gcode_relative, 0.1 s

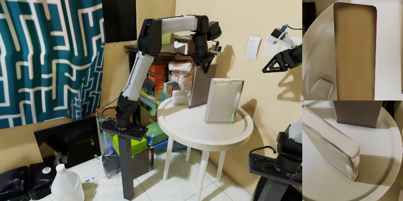R 210 -219 784, 35 65 -68, 87 -49 -2, 61. L 352 28 700, 26 -20 -94, -63 -78 -1, 19. Camera -563 -47 987, 82 33 -47, 38 -93 1

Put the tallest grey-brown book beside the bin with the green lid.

T1 G91 G1 X0.0 Y0.0 Z0.0 A0.0 B0.0 C0.0 S60.6
T2 G91 G1 X-0.9 Y0.7 Z-0.9 A0.2 B0.0 C0.3 S32.4
